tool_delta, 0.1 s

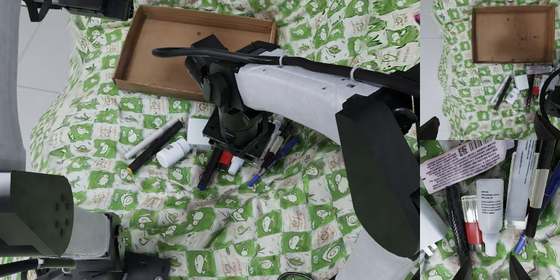R 51 646 351, 7 99 12, 89 -1 -45, 34. L -152 385 424, 10 89 45, 98 -2 -20, 92. Camera 713, 0 87 50, 100 0 0

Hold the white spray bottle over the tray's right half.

R498499525499499500500
